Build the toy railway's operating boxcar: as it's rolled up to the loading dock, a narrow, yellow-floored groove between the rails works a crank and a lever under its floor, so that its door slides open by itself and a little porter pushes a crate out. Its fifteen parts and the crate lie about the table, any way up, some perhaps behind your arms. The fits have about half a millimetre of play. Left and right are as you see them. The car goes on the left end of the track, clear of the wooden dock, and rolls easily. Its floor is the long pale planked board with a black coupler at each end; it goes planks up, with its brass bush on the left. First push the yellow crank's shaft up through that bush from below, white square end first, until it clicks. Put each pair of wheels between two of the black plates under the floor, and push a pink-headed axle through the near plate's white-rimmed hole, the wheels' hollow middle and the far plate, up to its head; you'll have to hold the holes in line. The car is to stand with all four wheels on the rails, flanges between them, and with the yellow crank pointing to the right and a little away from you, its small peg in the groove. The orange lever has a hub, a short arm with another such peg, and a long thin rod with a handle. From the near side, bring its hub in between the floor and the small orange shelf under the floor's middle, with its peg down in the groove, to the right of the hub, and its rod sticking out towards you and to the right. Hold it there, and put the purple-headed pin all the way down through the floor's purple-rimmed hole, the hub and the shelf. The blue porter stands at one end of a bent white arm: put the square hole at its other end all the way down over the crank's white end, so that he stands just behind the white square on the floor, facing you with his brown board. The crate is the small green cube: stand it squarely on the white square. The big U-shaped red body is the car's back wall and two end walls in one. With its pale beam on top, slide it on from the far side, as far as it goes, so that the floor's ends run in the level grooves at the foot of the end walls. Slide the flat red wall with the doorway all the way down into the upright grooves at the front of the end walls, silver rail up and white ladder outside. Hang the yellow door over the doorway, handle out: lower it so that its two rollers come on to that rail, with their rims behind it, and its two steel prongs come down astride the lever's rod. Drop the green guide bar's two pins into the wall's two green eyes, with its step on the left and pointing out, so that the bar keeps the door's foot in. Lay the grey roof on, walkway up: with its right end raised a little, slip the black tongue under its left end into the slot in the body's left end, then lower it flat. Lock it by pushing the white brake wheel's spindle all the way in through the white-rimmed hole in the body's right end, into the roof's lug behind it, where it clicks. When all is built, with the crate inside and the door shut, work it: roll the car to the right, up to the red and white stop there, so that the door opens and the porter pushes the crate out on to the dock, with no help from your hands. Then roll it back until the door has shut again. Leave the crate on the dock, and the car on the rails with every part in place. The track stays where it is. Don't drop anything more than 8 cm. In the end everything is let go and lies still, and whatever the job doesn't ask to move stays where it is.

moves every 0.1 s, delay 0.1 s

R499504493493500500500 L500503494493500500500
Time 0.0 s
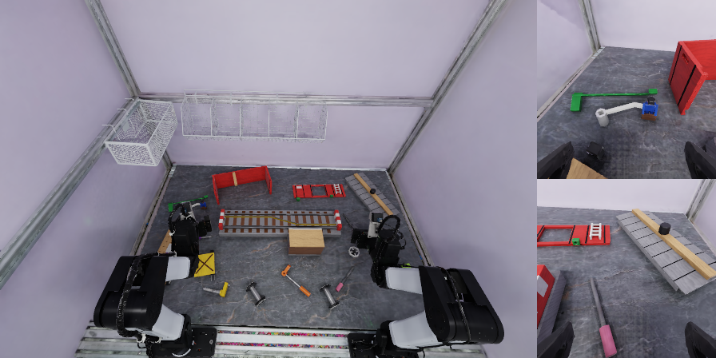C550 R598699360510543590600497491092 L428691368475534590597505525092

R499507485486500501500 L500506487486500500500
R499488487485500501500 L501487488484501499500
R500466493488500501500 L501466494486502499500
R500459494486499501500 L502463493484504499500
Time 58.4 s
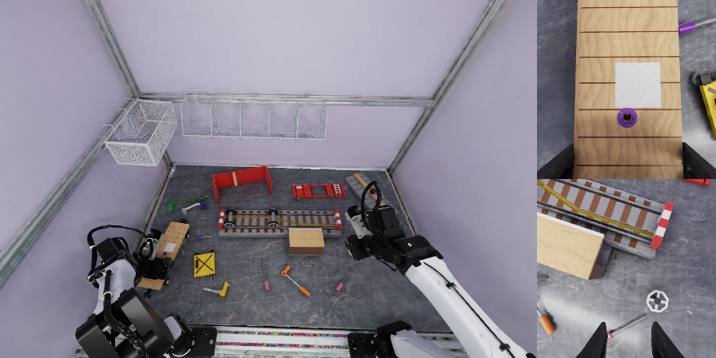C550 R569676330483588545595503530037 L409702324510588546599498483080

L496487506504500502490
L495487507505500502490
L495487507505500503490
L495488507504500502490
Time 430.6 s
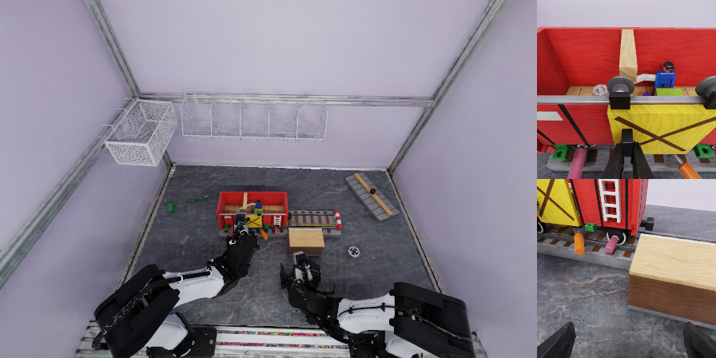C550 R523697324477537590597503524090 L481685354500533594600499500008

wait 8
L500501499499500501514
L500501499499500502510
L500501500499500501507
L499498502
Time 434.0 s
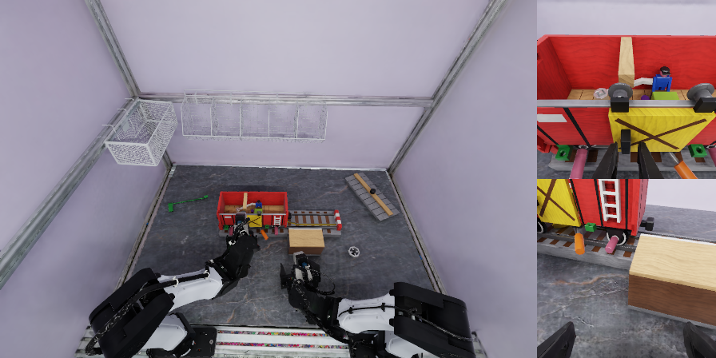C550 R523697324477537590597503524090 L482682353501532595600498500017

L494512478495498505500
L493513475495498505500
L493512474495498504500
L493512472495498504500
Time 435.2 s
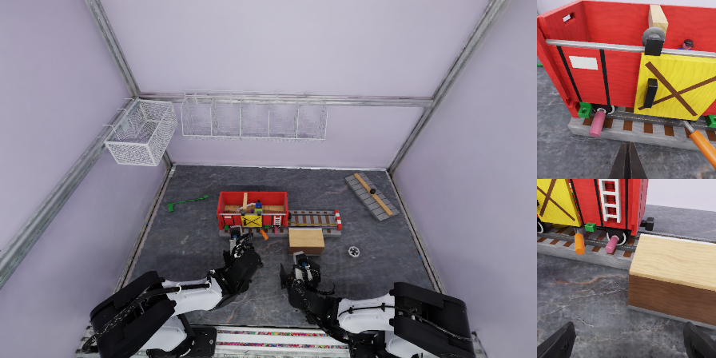C550 R523697324477537590597503524090 L476691345489534593599497513000

L474527500499491502500
L479524496498493502500
L481521494497494503500
L485516494497495502500
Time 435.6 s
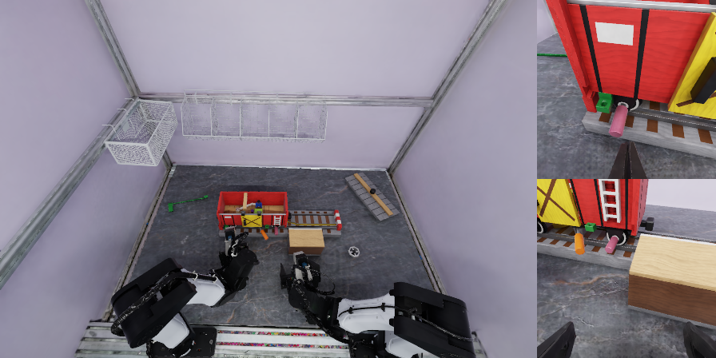C550 R523697324477537590597503524090 L470697347482534592598498521000

L488513493497497502500
L490512493497498503500
L491512493497498503500
L491512493497498503500
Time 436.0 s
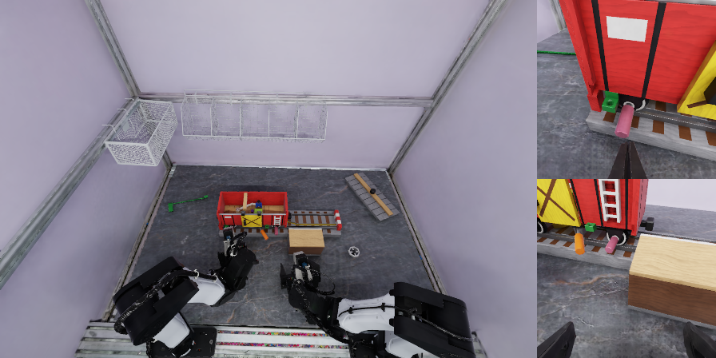C550 R523697324477537590597503524090 L469698347480534592597497522000

L491512493497498503500
L492511494497499503500
L495507496
L498503498
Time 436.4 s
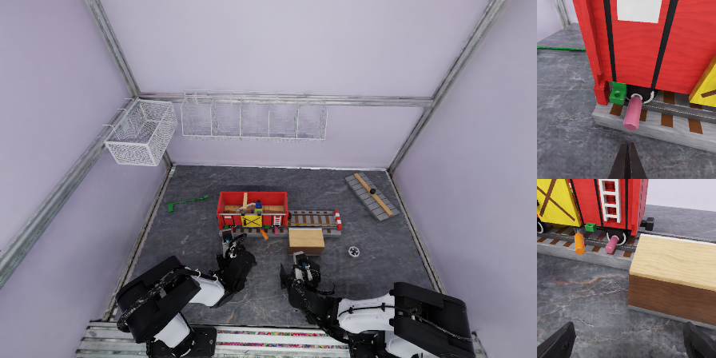C550 R523697324477537590597503524090 L467700346478536591597499523000

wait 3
L501500504
L501500509
L502500512
L504497514
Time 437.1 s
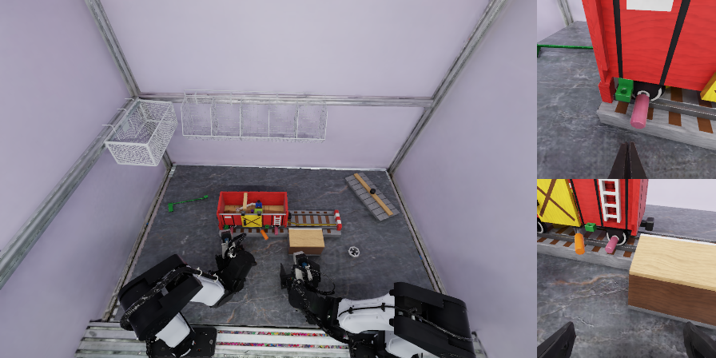C550 R523697324477537590597503524090 L465702346476536590597501525000

L508495515502502498500
L509494515502503498500
L509496514501503499500
L508496513500504499500
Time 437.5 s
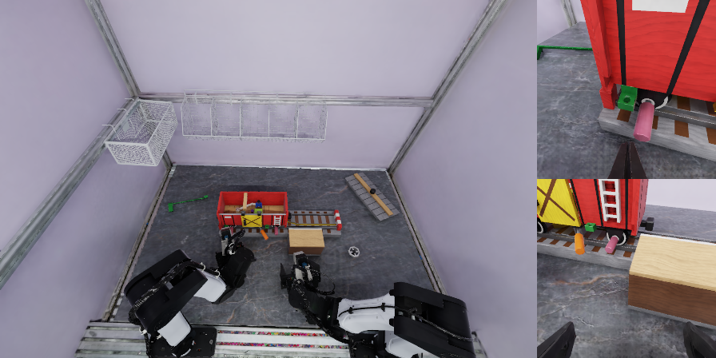C550 R523697324477537590597503524090 L464702349474536590596501527000

L508496511500504499500
L509496508500504499500
L510496507500504499500
L510496507500504499500
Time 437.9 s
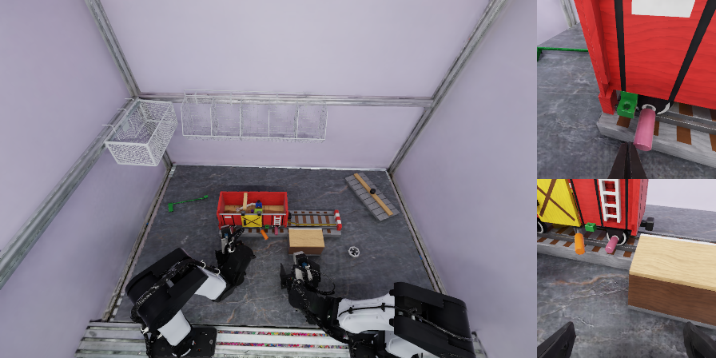C550 R523697324477537590597503524090 L464702350474536590596502527000

L510496507501504499500
L510496507501504498500
L509496506501503498500
L506497504
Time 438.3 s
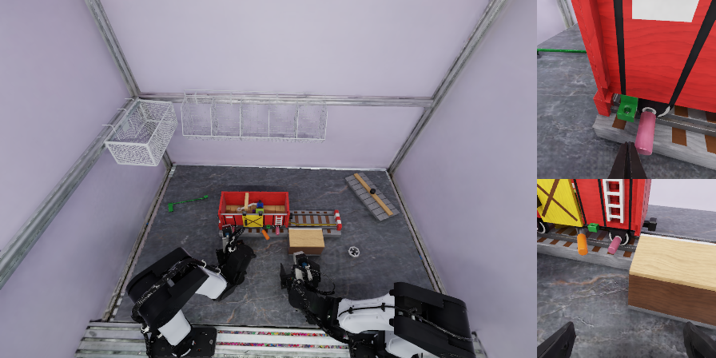C550 R523697324477537590597503524090 L465701351475536590597501526000

L503499502
hold
hold
hold
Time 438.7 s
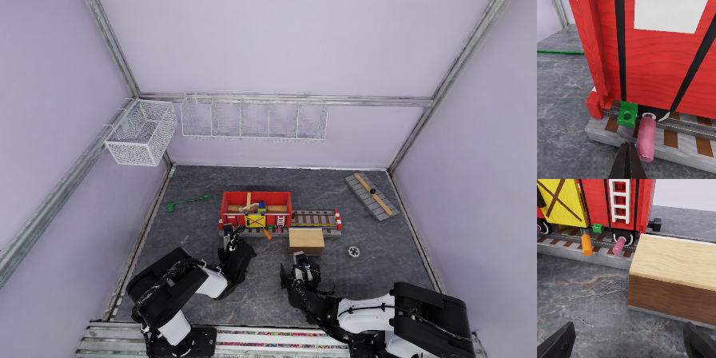C550 R523697324477537590597503524090 L466701352477536590597500524000

L500500502
L500500504
L500500504
L500500503
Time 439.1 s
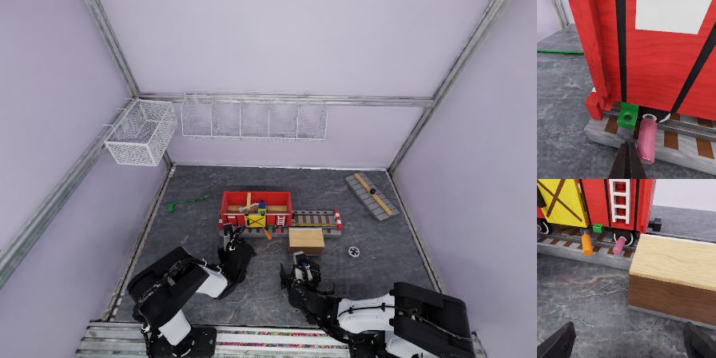C550 R523697324477537590597503524090 L466701352477536590597500525000

hold
hold
hold
L500500503
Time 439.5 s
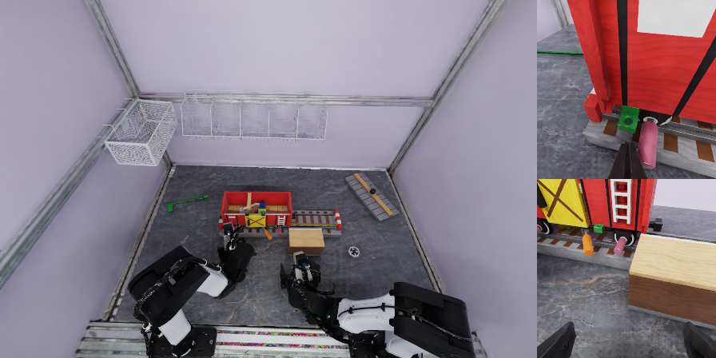C550 R523697324477537590597503524090 L466701353477536591597500524000

L500499506
L500499505
L501499503
hold
hold
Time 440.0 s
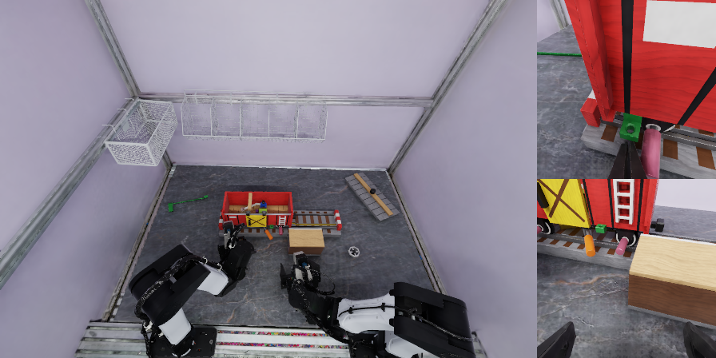C550 R523697324477537590597503524090 L467701354477536591597500525000

hold
R508509491496501492500 L500502492499500501500
R517519481493502485500 L499503484498500502500
R519514474491503484500 L499504475497500503500
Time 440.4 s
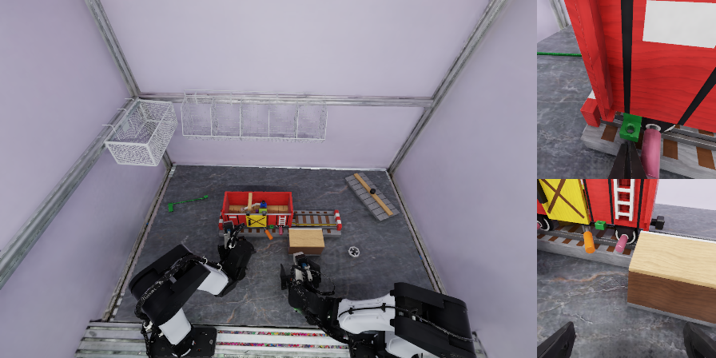C550 R524699322477540589597500525090 L467701354477536591597500524000

R519505472491505486500 L496504468496499504500
R522493482489507487500 L496498470498498502500
R528487491487508485500 L496494473500497500500
R537480512480508484500 L502493483502498497500
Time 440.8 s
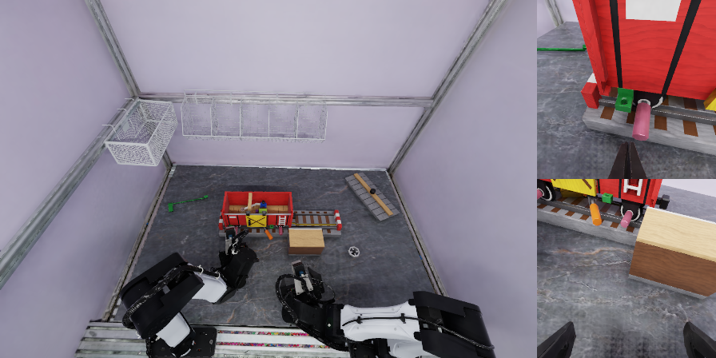C550 R525697314483552584597492524090 L470700347481537591598500520000

R543477526473506483500 L508494490504500496500
R554475538470502485500 L528497494504508497500
R558477537468494486500 L548496496505516497500
R566483525468486490500 L568493486506525498500
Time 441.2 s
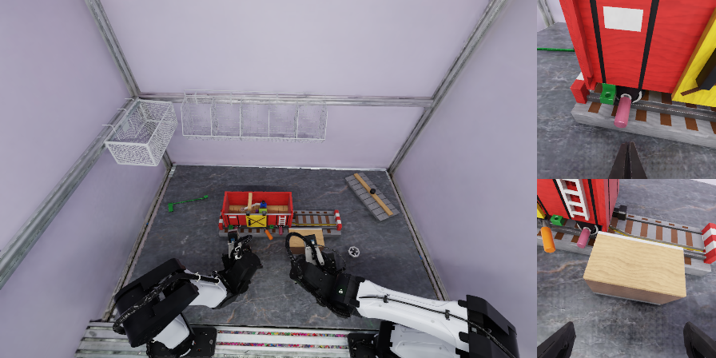C550 R538685326496567574599492513090 L476699345488536593599496514000

R566484514470481495500 L582488478508532498500
R557488496475479500500 L589485477509535498500
R545489486480479504500 L591486481510536498500
R526494481486481505500 L566495508508525500500
